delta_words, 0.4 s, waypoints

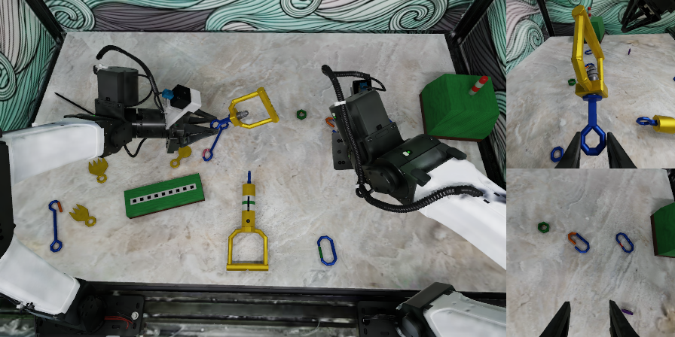R 194 550 316, 15 75 64, 98 -18 -2, 36. L -97 568 365, 93 33 17, 15 9 -98, 25. Camera 698, -2 91 42, 100 2 0

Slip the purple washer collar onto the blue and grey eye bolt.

R right 69 down 47 near 34 tipnear 10 cw 10 tipleft 6 close 1 L down 3 near 2 tipnear 1 close 25
